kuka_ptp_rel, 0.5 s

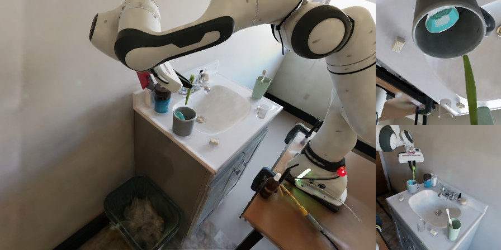R joints 32 43 9 -66 -29 56 21, 481 230 208, -40 -73 -55, 88 -48 0, 7. Camera 117 742 579, 41 -63 -66, -75 -65 15

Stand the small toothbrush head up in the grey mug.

PTP_REL {A1 -0.26, A2 3.22, A3 -0.02, A4 -0.72, A5 0.18, A6 3.66, A7 1.61}
GRIP(1.3)
